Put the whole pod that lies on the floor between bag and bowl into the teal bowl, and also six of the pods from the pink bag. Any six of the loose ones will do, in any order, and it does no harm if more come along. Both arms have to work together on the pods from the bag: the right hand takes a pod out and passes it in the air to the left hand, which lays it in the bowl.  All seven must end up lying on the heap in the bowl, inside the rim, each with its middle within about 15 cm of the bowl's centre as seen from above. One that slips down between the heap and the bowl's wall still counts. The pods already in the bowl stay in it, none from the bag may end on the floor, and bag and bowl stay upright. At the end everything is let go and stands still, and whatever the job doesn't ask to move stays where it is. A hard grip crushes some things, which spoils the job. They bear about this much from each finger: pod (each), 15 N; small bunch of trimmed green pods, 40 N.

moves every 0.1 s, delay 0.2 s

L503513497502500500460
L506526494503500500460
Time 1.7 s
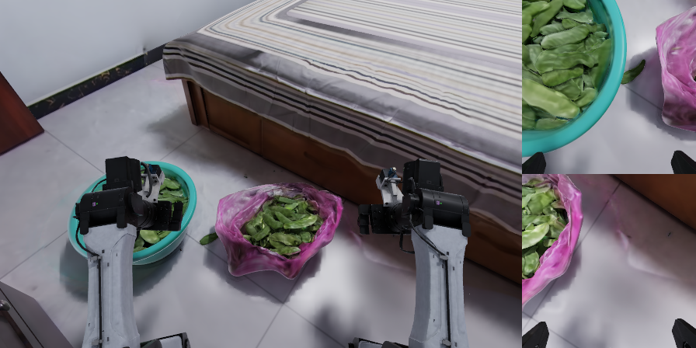C548 R572647341501590544600500498095 L435645345500588548600502497095

L508535491505500500460
L509531494509499500460
L508528500512499500460
L508528505512499500480
L507529510512499500500
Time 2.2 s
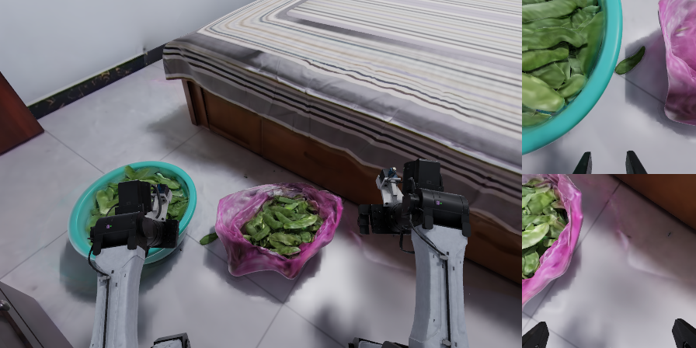C548 R572647341501590544600500498095 L438660339501587549600501496010

L508530512512498500500
L507530515512498500500
L507528517512498500500
L506526520512497499500
L507526522513497499500
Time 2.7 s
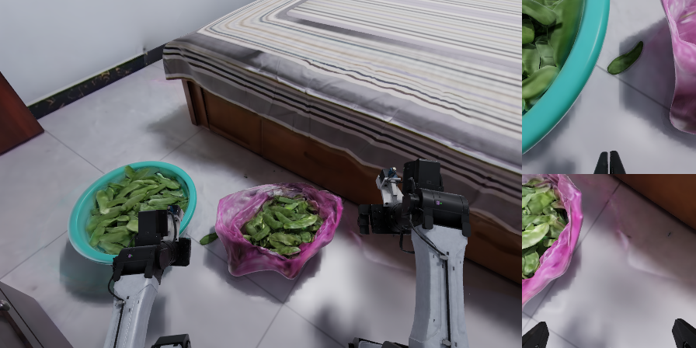C548 R572647341501590544600500498095 L442676339502584554600501495004

L507526523513498499500
L507525525513498500500
L506523528513498500500
L507523531513497500500
L506523533513497499500
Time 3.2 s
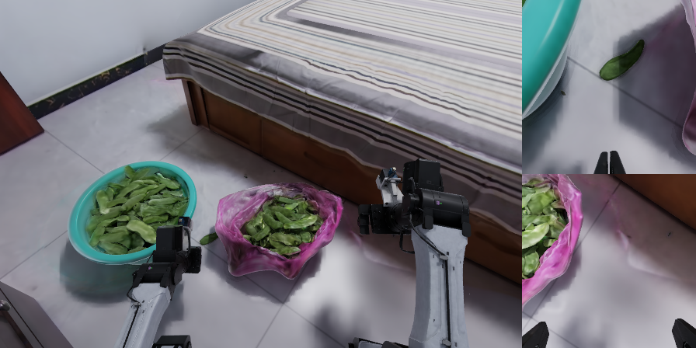C548 R572647341501590544600500498095 L446693344502580560600501495004

L506521534513497499500
L505516535514497499500
L505511533513498499500
L504507530513498499500
L503499524511498499500
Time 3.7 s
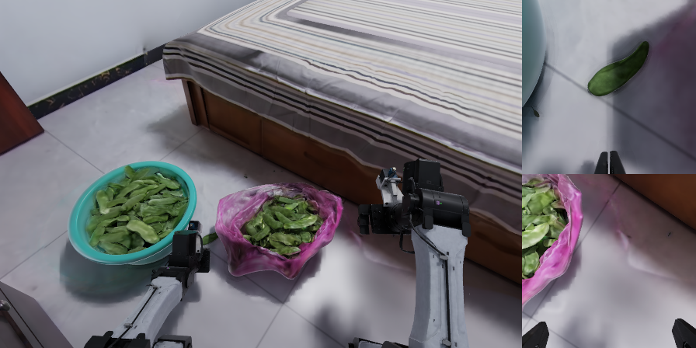C548 R572647341501590544600500498095 L449708352502577564600501496004

L503498520510498499500
L502499517508499499500
L502503514506499499500
L502505510505499499500
L502503510505499500500
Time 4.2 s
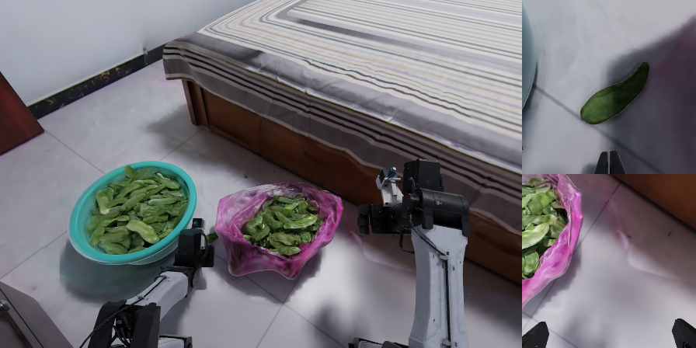C548 R572647341501590544600500498095 L450710358502572570600500497004

L502503509505499500500
L502503510504499500500
L501503508504499499500
L501501506503499499500
L501499504503499499500
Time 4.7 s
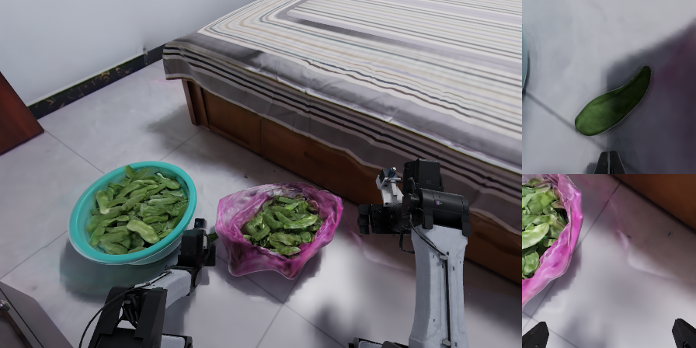C548 R572647341501590544600500498095 L450713360502570571600501497004

L501498503
L500499502
hold
hold
hold
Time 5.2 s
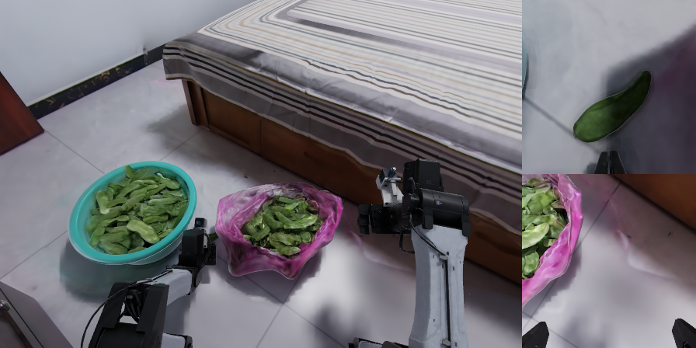C548 R572647341501590544600500498095 L451713361502569573600500497004

hold
hold
hold
hold
L500502508
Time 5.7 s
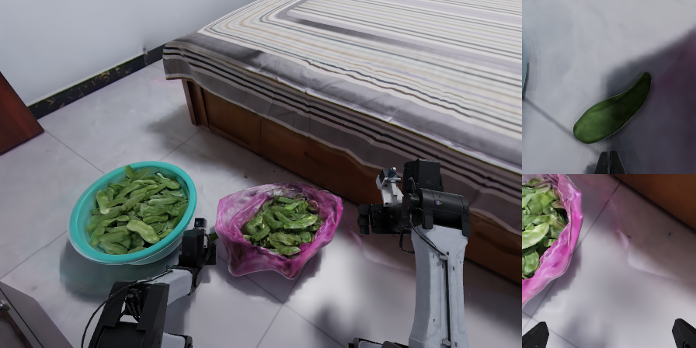C548 R572647341501590544600500498095 L451713362502568573600500498004

L499503517500500502500
L499503525
L499495534503500503500
L499490537505500503500
L498491537505500503500
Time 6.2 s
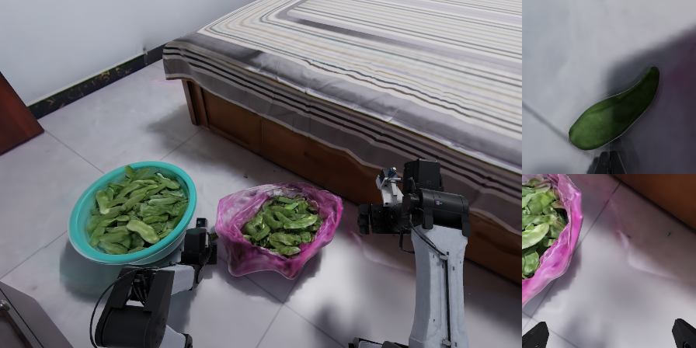C548 R572647341501590544600500498095 L450717364501571570600501498004

L498495534504501504500
L498497533503501504500
L498500526502501503500
L498503518
L498503512
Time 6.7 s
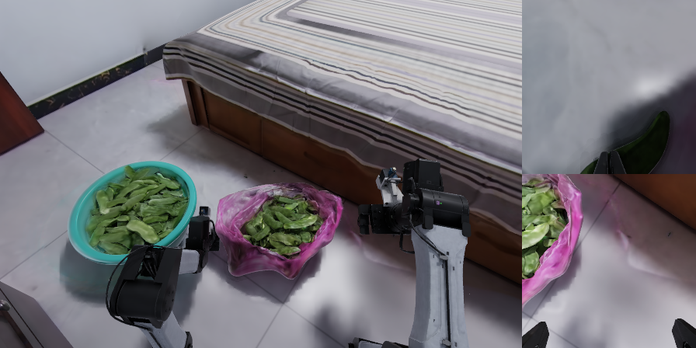C548 R572647341501590544600500498095 L450717376499569572600503499004

L499505509
L500504507
L500503505
L499503497
L499503491
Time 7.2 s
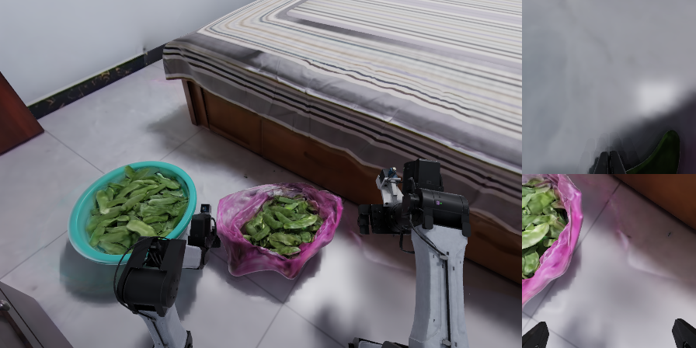C548 R572647341501590544600500498095 L450719379498567574600504499004

L499503483
L498503476
L498504470497502501500
L498504469497502501500
L498505469496502501500
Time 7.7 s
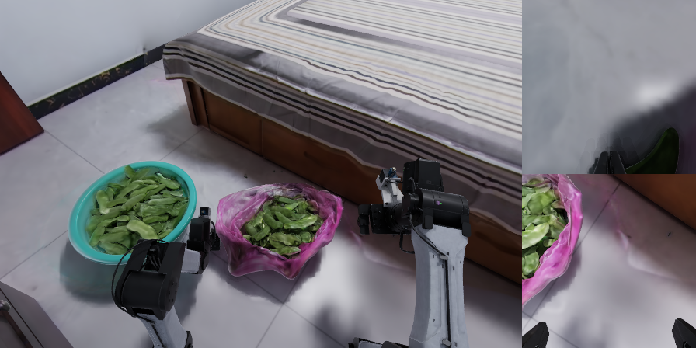C548 R572647341501590544600500498095 L450718375498565576600504500004

L498505469496502501500
L498505469496502501500
L499506468496502501500
L499506476496502501500
L500506485495502501500
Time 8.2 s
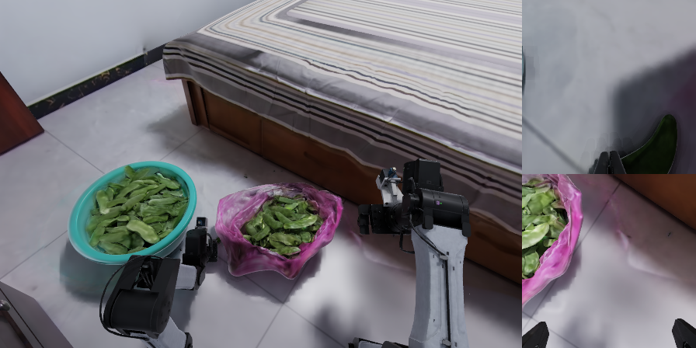C548 R572647341501590544600500498095 L449718365498565576600504500004

L500501492495501501500
L500496494495501502500
L500491494496502501500
L500487497497503501500
L502484494501509500540
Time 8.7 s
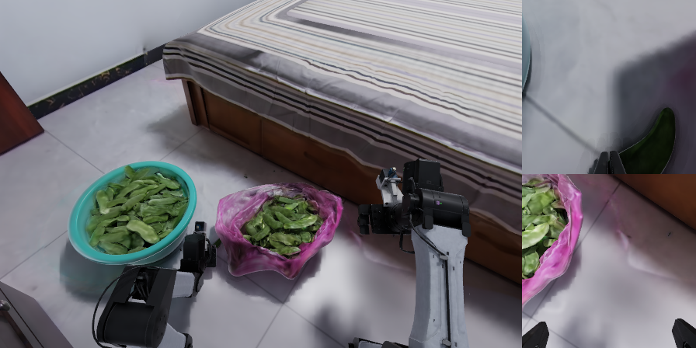C548 R572647341501590544600500498095 L449717362498566575600504499004

L505482490504515498540
L507484486506519497523
L509491482505520497500
L513494484505520497500
L512494491504516498500
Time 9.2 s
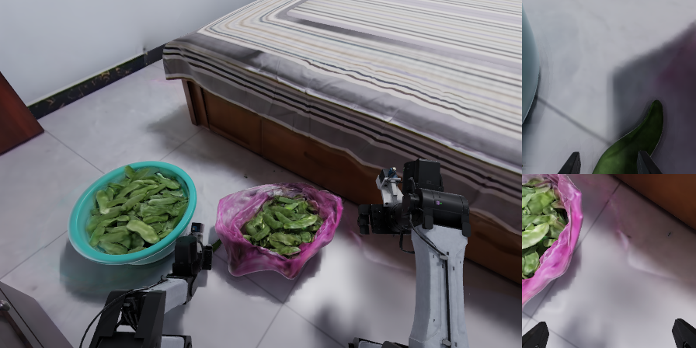C548 R572647341501590544600500498095 L448712357507563577599503489045

L511490495506514498500
L510488497506513498500
L508489494507513498500
L508489493507513498500
L509490492507514497500
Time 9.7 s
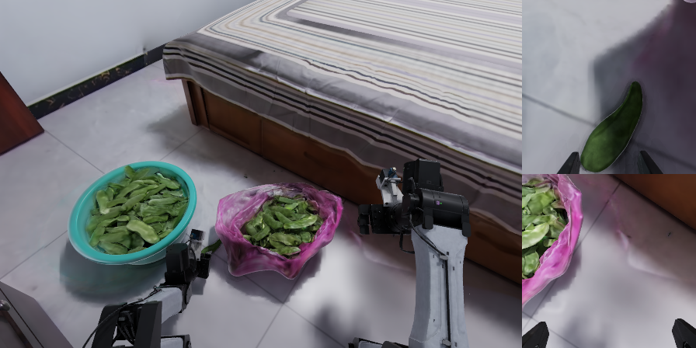C548 R572647341501590544600500498095 L450712354518561577597500477045

L509490496506512498500
L508490499505509499500
L507490501504507499500
L505491501504505499500
L504492501503504499500
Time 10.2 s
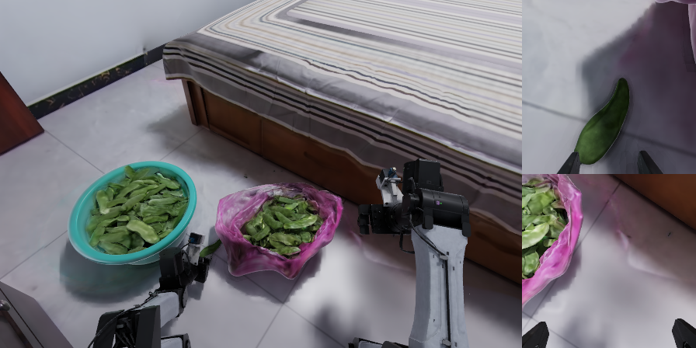C548 R572647341501590544600500498095 L451711351526558577595499468045

L503493501503504500500
L502494501502503500500
L502496500
L501498500
hold
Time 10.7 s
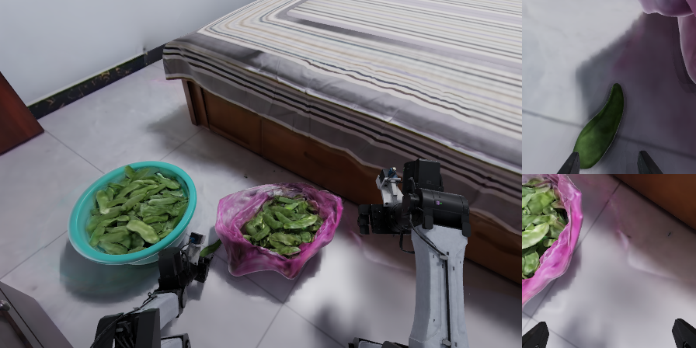C548 R572647341501590544600500498095 L452709352529555578594500465045

hold
hold
hold
L499499502
L499498502
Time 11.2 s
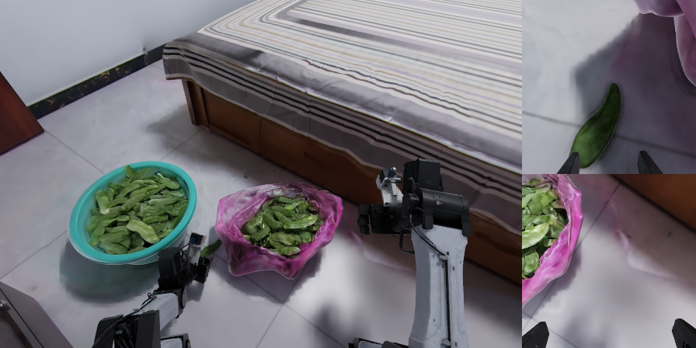C548 R572647341501590544600500498095 L452709351530556577593499464045

L499498502
hold
hold
hold
hold
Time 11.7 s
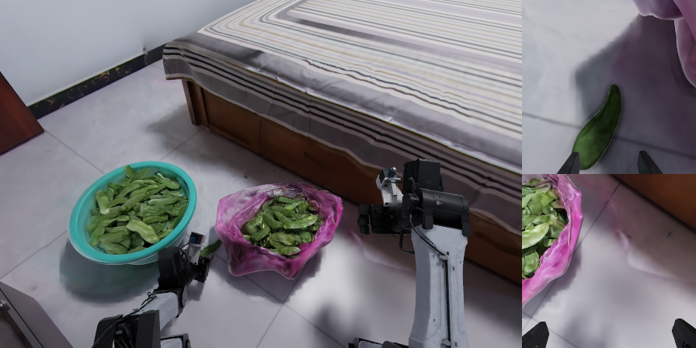C548 R572647341501590544600500498095 L452709352530556577593499464045

L498507507502499500517
L498513513503499499517
L497517518504499499510
L496512522508499499500
L497503522511499499500
L498499520511499499500
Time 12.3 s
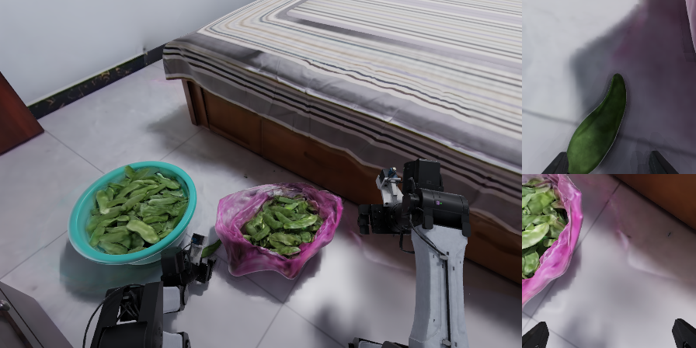C548 R572647341501590544600500498095 L452718354530559575594497465062

L500499514508499499500
L501503509505499499500
L502502504503500499500
L502502501
L506503496500501499484
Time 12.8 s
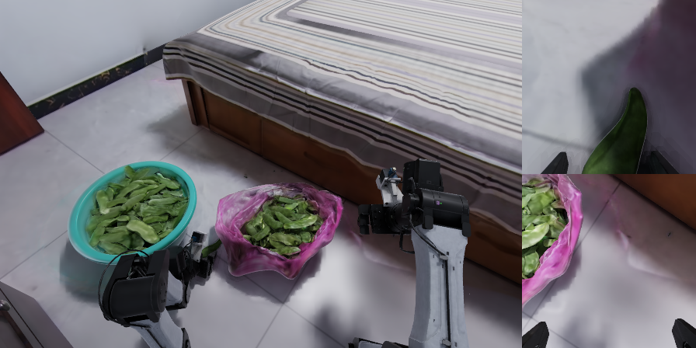C548 R572647341501590544600500498095 L451719359529552580594500466062

L510503494500503499484
L513503493500504499491
L514503491499505499500
L513504490499505499500
L513505488499505499500
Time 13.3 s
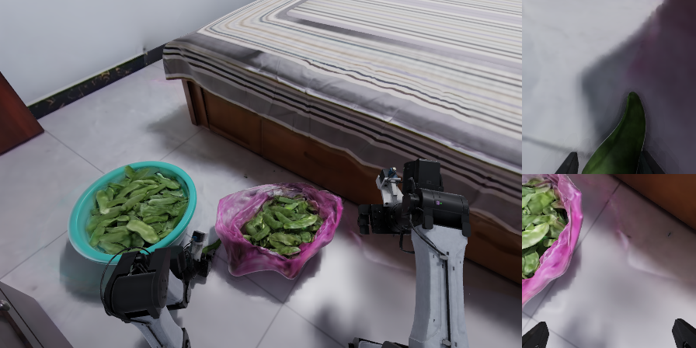C548 R572647341501590544600500498095 L452718360531551581593501464047

L514505488499506499500
L515505488499506499500
L512504489499505499500
L510505489498504499500
L508505490498503499500
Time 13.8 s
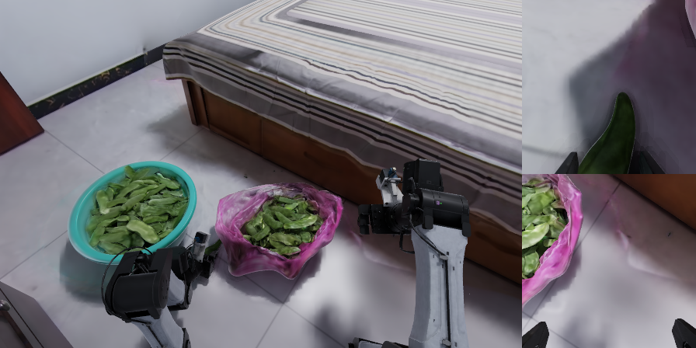C548 R572647341501590544600500498095 L454718359533550580592500461047

L508505490498503499500
L508505490498503499500
L508505490498503499500
L507505491498503500500
L505505493498502499500
L504505494498502499500
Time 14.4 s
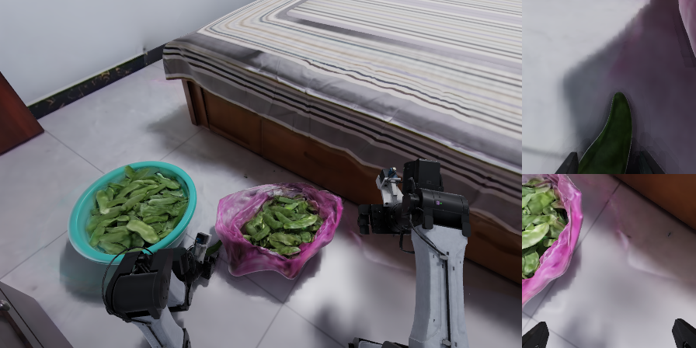C548 R572647341501590544600500498095 L455718358535550580592501460047

L503505495497501499500
L502505496497501499500
L502505496
L501505497
L501505497
L501505497
L501505497
L501504497
L501504497
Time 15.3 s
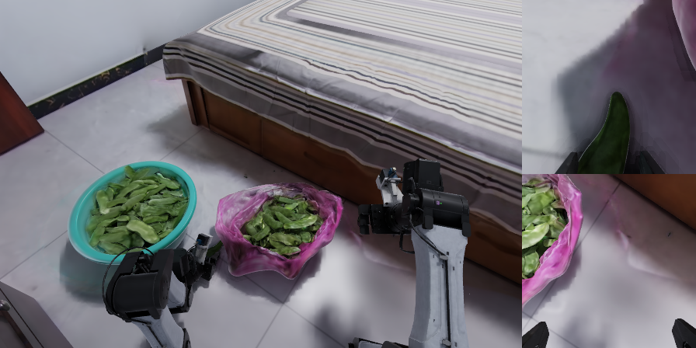C548 R572647341501590544600500498095 L456718358535549579591501459047

L501503498
L501503493497500500500
L501503488495500501500
L501503482493500502500
L500505477491499503500
L497505476490498505500
L495503478491498506500
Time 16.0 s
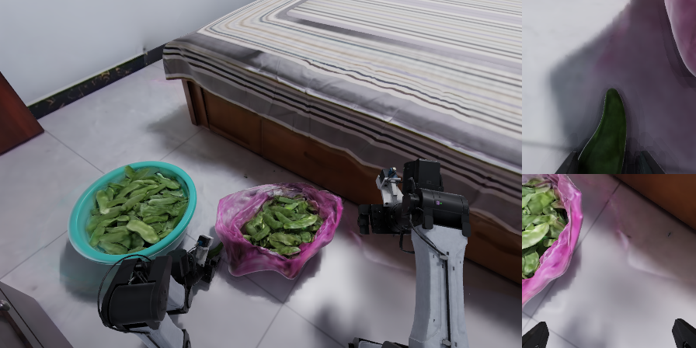C548 R572647341501590544600500498095 L457719353538554575590498456047

L493503479491497507500
L491504481492496508500
L491503482493496509500
L489503483493496509500
L489503489495495508500
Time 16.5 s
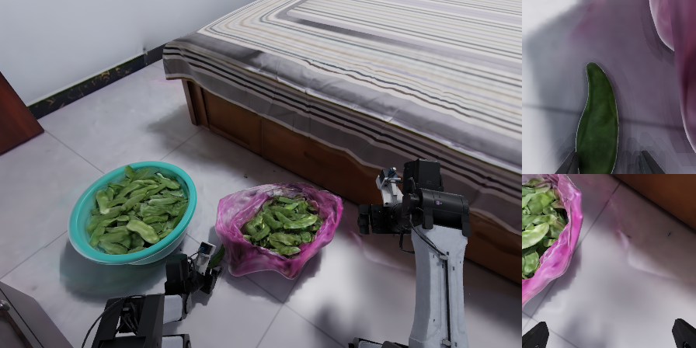C548 R572647341501590544600500498095 L459718343538564567589495455047

L488503496498495507500
L488503502500495507500
L488502504501495507500
L487497504501495506500
L486491505501495506500
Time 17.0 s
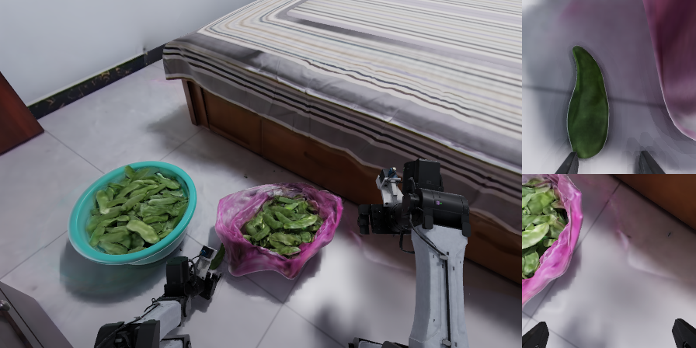C548 R572647341501590544600500498095 L459719340537567564589495454047

L485486506501495506500
L484483508502496506500
L478478510503502507500
L473473512505507507500
L472469512506513507500
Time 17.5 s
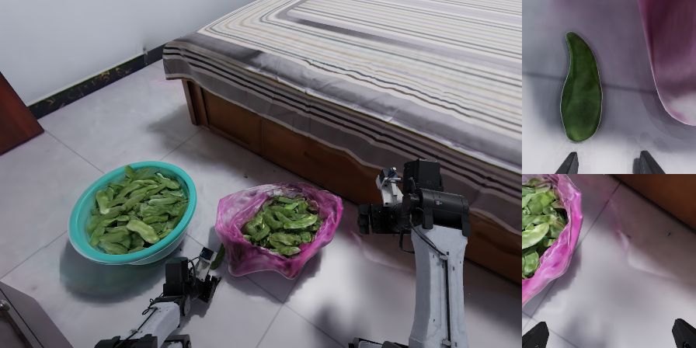C548 R572647341501590544600500498095 L459718336537572559588492454047

L474469509507519507500
L483478507506517507500
L490485507507512506500
L495489508508508506500
L493489513509504506500
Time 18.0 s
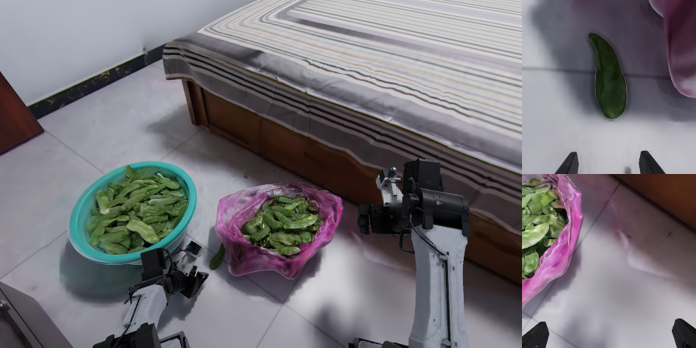C548 R572647341501590544600500498095 L450712336543574552583491445047

L491488516510502507500
L489488518510500507500
L489488518509499506500
L490489517508499506500
L492492513506499505500
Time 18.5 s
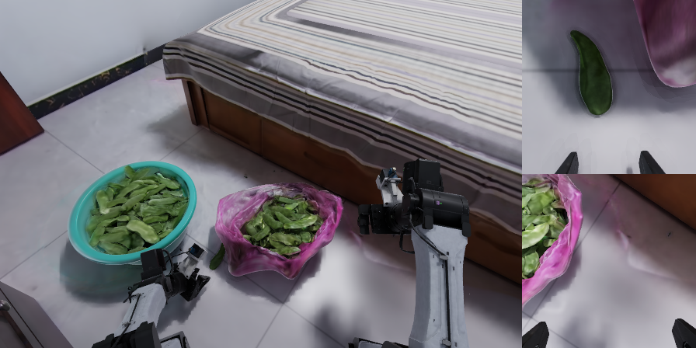C548 R572647341501590544600500498095 L451712334546574549579492439047

L494496507504499503500
L495500502
L498501500
L498502499
L499502498
